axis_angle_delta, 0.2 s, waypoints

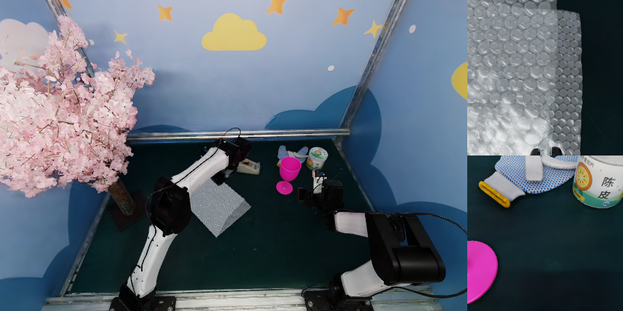R 385 -315 70, 85 -1 -53, 0 -100 1, 97. L 432 73 114, 37 28 -89, 70 -71 7, 8. Camera -125 17 812, 70 -1 -72, -3 -100 -1

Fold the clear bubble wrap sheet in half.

right position: 0.0 0.0 0.0
left position: 0.0 0.1 0.1; rotation: -0.62 -0.51 0.60 0.1; gripper: 0.6
